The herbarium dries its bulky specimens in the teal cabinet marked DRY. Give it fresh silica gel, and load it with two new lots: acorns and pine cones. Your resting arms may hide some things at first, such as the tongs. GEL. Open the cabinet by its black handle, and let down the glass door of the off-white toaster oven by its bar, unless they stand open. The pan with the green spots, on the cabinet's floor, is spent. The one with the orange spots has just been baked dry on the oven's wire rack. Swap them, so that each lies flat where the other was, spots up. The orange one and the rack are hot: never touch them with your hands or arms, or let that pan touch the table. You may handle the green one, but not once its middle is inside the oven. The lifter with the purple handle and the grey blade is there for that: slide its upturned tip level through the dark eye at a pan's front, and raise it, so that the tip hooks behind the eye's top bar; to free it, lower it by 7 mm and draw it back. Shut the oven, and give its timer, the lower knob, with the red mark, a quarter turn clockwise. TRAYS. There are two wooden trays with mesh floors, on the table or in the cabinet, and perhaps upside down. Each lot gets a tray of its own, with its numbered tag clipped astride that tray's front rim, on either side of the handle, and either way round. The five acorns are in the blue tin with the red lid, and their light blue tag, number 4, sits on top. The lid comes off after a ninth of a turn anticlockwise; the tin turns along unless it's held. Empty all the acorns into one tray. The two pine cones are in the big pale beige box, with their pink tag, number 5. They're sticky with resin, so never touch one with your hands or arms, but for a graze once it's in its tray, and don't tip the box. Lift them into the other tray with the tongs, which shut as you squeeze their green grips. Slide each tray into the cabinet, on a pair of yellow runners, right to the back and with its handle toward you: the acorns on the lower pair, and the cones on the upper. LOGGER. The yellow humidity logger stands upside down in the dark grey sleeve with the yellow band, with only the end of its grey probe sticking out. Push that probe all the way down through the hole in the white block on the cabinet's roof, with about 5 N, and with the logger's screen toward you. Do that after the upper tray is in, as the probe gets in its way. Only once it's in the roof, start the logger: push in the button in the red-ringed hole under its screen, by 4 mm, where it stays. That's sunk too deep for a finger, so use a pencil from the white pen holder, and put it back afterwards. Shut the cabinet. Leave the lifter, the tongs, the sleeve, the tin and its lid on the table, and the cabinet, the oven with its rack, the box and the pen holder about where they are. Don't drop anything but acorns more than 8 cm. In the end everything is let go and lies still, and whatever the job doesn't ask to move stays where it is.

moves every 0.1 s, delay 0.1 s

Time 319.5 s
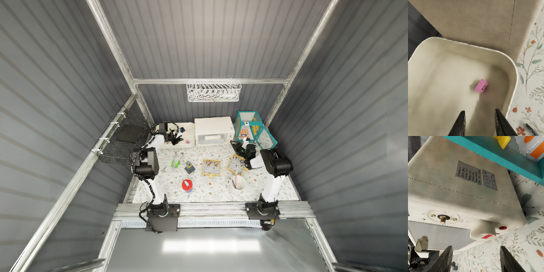C550 R555696394449522583542591501054 L454684404555568549539530413030

L517514502492520506500
L515517497491519505500
L514517495491517504500
L514515501493517504500
L513515496493513503500
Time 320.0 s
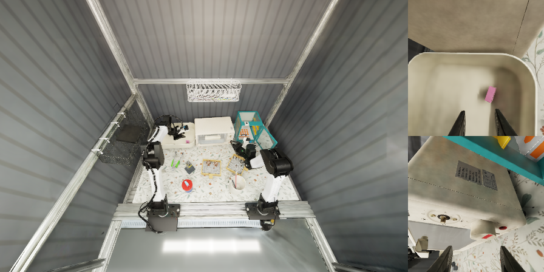C550 R555696394449522583542591501054 L458687413557575533513531406030

L512515492492512502500
L510514492492510502500
L509514495493510502500
L509516494493510503500
L509517494493510503500
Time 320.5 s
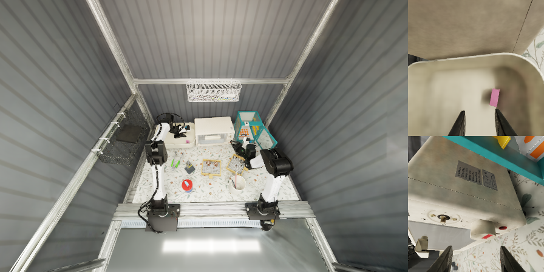C550 R555696394449522583542591501054 L460690415558578525501530405030

L509517494493509503500
L507515492493507502500
L506513489492504502500
L505512488492503501500
L505510490494502501500
